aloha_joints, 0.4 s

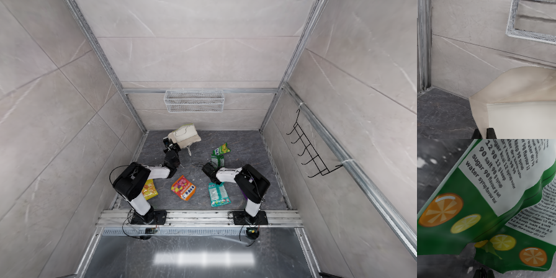R joints 47 101 48 -26 36 -1, 282 -147 22, 53 -29 -80, 52 -63 57, 0. L joints -28 100 39 65 -48 -6, 435 214 226, 94 34 6, 33 -93 16, 3. Camera -118 -56 906, 64 0 -77, 0 -100 0
[-0.493, 1.746, 0.688, 1.130, -0.843, -0.101, 0.03, 0.822, 1.762, 0.833, -0.447, 0.624, -0.013, 0.00]

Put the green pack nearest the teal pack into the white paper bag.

[-0.493, 1.746, 0.688, 1.130, -0.843, -0.101, 0.00, 0.818, 1.755, 0.833, -0.422, 0.619, -0.026, 0.00]
